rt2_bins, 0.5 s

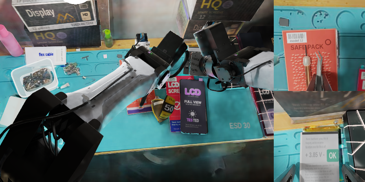R 418 -165 18, 50 -6 -86, -12 -99 0, 79. L 372 21 27, 36 1 -93, 2 -100 -1, 11. Camera 107 92 653, 34 -8 -94, -9 -99 5

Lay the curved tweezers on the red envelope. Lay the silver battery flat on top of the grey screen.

0 128 128 128 128 128 128 45 130 126 124 128 128 131 246
